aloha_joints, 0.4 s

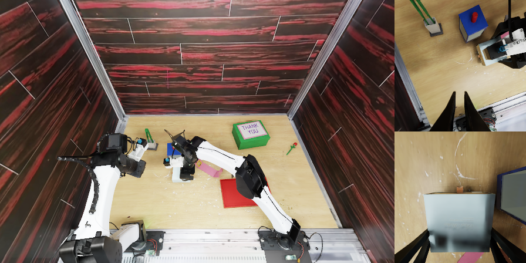R joints 52 139 126 -65 -8 -37, 298 123 53, 0 25 -97, 100 -1 0, 91. L joints 6 65 65 -68 11 25, 245 301 191, 38 -15 -91, -36 -93 1, 18. Camera -123 50 883, 64 1 -77, 0 -100 -1
[0.108, 1.137, 1.128, -1.182, 0.197, 0.443, 0.19, 0.909, 2.431, 2.196, -1.132, -0.148, -0.640, 0.97]

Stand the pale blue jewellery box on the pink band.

[0.108, 1.137, 1.128, -1.182, 0.197, 0.443, 0.19, 0.888, 2.298, 2.296, -1.276, -0.167, -0.636, 0.93]
